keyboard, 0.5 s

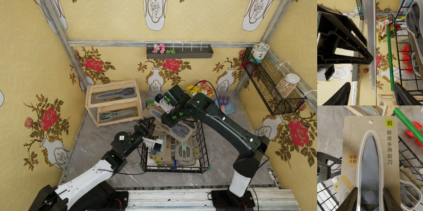R 34 608 420, -39 85 34, 66 0 75, 38. L -28 621 403, 66 -1 75, -1 100 2, 67. Camera 884, 0 77 64, 100 0 0

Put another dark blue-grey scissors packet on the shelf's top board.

R> x38 L> d2 r1 w2 x62
